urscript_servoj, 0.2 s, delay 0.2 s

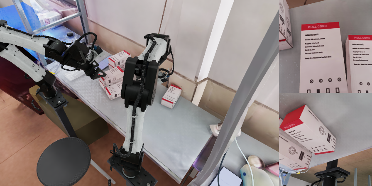R joints 24 108 99 -80 -31 73, 292 -88 176, -19 48 -86, -77 -61 -18, 18. L joints -51 58 37 -26 -26 -23, 238 134 146, 73 -20 -66, -29 -96 -3, 89. Camera -179 -510 750, 51 45 -73, 66 -75 0
servoj([0.4123, 1.8806, 1.7331, -1.3981, -0.5357, 1.2703]) # right
rq_move(205) # right
servoj([-0.8847, 1.0183, 0.6504, -0.4471, -0.4503, -0.4013]) # left
rq_move(13) # left

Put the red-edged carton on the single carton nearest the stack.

servoj([-0.9278, 0.9487, 0.7542, -0.5812, -0.5508, -0.4585]) # left
rq_move(11) # left
